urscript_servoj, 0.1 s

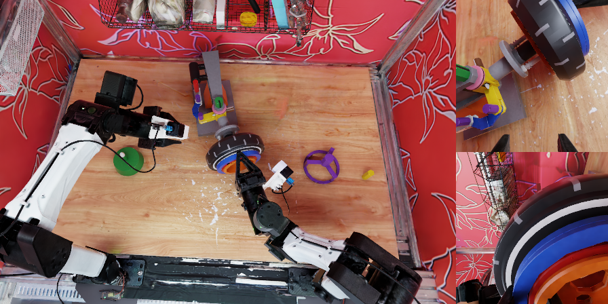R joints 55 87 21 69 32 90, 294 -54 186, 93 36 4, 3 4 -100, 24. L joints -14 94 87 -57 38 81, 342 112 221, 19 -68 -71, -93 11 -35, 37. Camera 24 -38 890, 38 2 -93, 5 -100 -1
servoj([0.9533, 1.5172, 0.3646, 1.2006, 0.5619, 1.5687]) # right
rq_move(188) # right
servoj([-0.2436, 1.6430, 1.5123, -0.9910, 0.6634, 1.4208]) # left
rq_move(155) # left

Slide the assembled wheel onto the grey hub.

servoj([0.9254, 1.5689, 0.3973, 1.2377, 0.5252, 1.5832]) # right
rq_move(255) # right
rq_move(154) # left
